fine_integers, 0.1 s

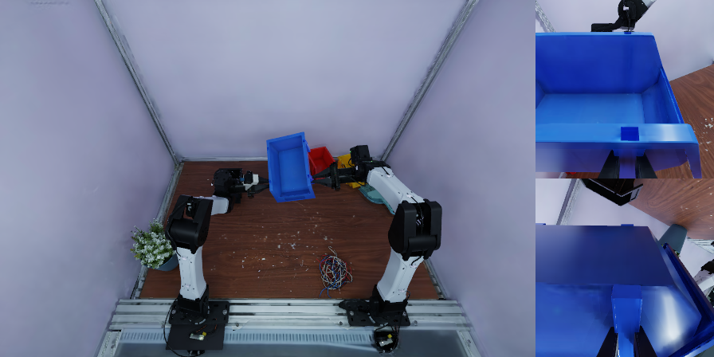R 402 -106 247, 5 97 -23, -90 -6 -43, 14. L 400 59 223, 4 -100 6, -90 -6 -43, 14. Camera -124 56 881, 64 2 -77, 1 -100 -1
40211,-10643,24670,-15651,10241,7471,1441,40034,5906,22316,9663,-14670,15989,1393

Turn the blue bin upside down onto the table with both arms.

40580,-11132,27340,-16345,8034,5479,0,40582,5019,25111,7920,-16347,18090,0
